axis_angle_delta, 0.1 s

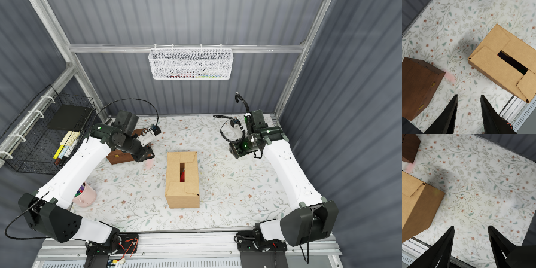R 319 -215 234, 44 23 -87, 46 -89 0, 59. L 302 157 234, 29 -35 -89, -79 -62 -1, 36. Camera -128 -49 877, 64 -1 -77, -2 -100 0

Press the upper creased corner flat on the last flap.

right position: 0.0 0.0 0.0; rotation: 0.74 0.54 0.40 0.1; gripper: 6.0
left position: 0.2 3.6 -0.3; rotation: -0.06 -0.05 1.00 13.5; gripper: 4.4
